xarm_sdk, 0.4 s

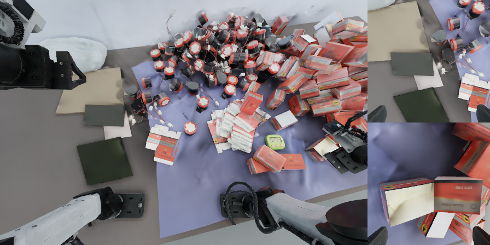R 173 -531 106, 43 -38 -82, 43 -71 56, 89. L 278 274 317, 50 0 -87, 0 -100 0, 94. Camera 58 -3 561, 41 0 -91, 0 -100 0
right.set_servo_cartesian([172.7, -530.9, 105.6, 145.8, -8.4, 37.0])
right.set_gripper_position(806)
left.set_servo_cartesian([277.9, 273.7, 316.7, 179.8, -29.7, 0.0])
left.set_gripper_position(850)

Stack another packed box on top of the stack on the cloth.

right.set_servo_cartesian([194.2, -549.9, 118.6, 138.9, -8.0, 40.0])
right.set_gripper_position(803)
left.set_servo_cartesian([277.8, 273.6, 316.7, 179.8, -29.7, 0.0])
